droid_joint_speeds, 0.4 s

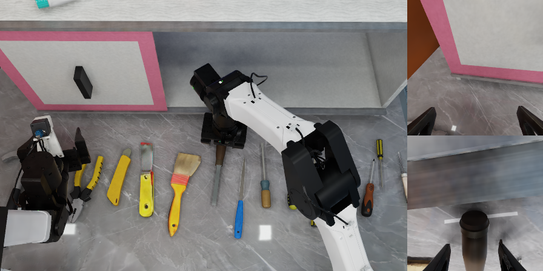R joints 34 133 109 -63 -1 42, 373 -48 19, 0 1 -100, -14 -99 -1, 57. L joints -1 90 15 58 -13 -2, 361 339 84, 92 22 -34, 20 -98 -8, 96. Camera -1 -9 879, 42 1 -91, 0 -100 -1

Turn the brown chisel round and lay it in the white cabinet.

[0.00, 0.01, 0.01, 0.00, 0.00, 0.00, 0.41, 0.00, 0.00, 0.00, 0.00, 0.00, 0.00, 0.00]
